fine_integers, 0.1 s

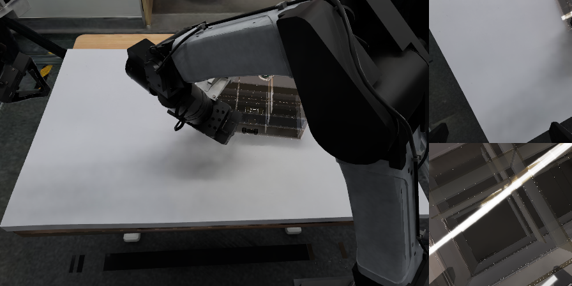R 347 -91 48, 39 -33 -86, -62 -79 3, 94. L 303 208 213, 42 -24 -88, -50 -87 0, 95. Camera -51 -58 534, 57 -5 -82, -6 -100 3
34727,-9055,4788,27000,-9214,7242,9379,30287,20838,21299,28236,-7533,7272,9460

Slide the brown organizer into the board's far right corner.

34755,-13568,5918,26660,-8006,9173,9454,30295,20837,21317,28223,-7533,7289,9460
